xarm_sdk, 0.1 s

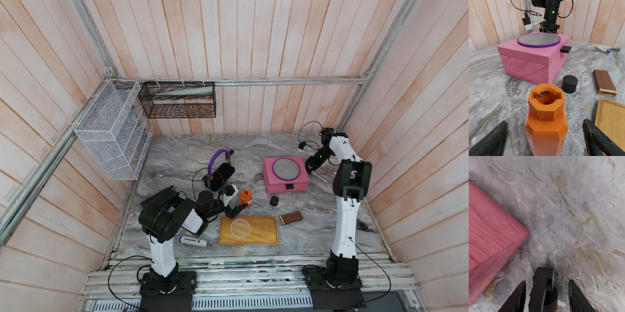R 501 -344 31, 10 26 -96, 68 -72 -12, 43. L 303 25 88, 45 -87 -20, -89 -46 2, 76. Camera -115 59 895, 63 -1 -78, -3 -100 -1
right.set_servo_cartesian([501.2, -343.9, 31.3, -172.8, -14.2, 41.4])
right.set_gripper_position(396)
left.set_servo_cartesian([303.3, 25.0, 87.5, 175.0, -78.4, -57.5])
left.set_gripper_position(705)

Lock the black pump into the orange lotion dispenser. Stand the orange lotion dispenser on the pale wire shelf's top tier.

right.set_servo_cartesian([503.1, -339.0, 21.0, -172.9, -14.6, 41.7])
right.set_gripper_position(389)
left.set_servo_cartesian([307.6, 16.3, 85.0, 181.1, -80.3, -64.5])
left.set_gripper_position(701)
